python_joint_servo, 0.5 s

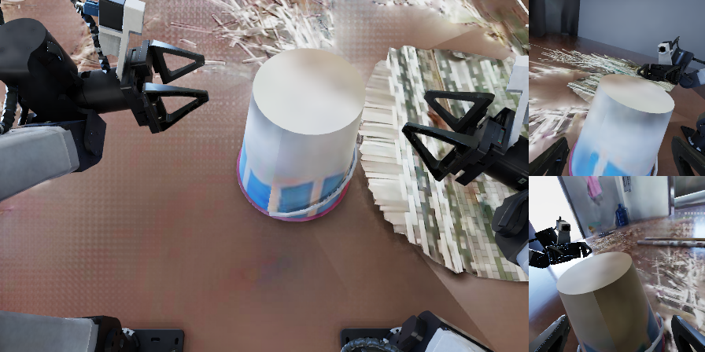R joints -31 69 28 44 -83 17, 295 -214 249, 62 79 0, 76 -60 -25, 93. L joints 4 94 48 51 84 -19, 358 90 249, 19 -98 1, -95 -18 25, 93. Camera 56 -2 555, 43 0 -90, 0 -100 0
right.servo_j([-0.548, 1.207, 0.487, 0.767, -1.453, 0.303])
right.gripper.move(0.093)
left.servo_j([0.076, 1.647, 0.839, 0.885, 1.458, -0.328])
left.gripper.move(0.093)

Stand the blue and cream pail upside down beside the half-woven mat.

finish()
